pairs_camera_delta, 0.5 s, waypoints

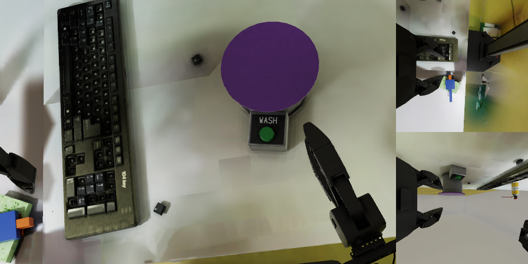R 161 4 726, -38 -84 39, -23 -32 -92, 60. L -294 97 797, 24 52 82, -97 18 17, 60. Camera 849, -22 -29 -93

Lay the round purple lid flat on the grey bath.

done
